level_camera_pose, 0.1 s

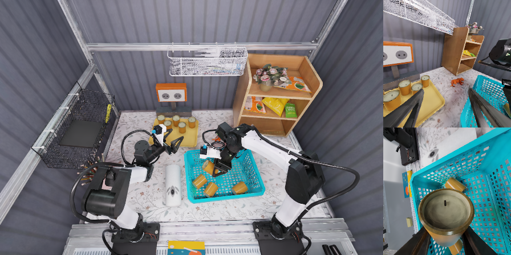R 97 734 344, -45 84 -29, 13 39 91, 48. L -83 659 499, 72 -5 70, 68 -16 -71, 78. Camera 873, -1 77 63, 100 1 0
R524683336455584471513539591048 L479665375572495570568484429078

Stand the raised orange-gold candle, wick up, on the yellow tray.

R520674339439575474498531595003 L484663365582494557555483418078
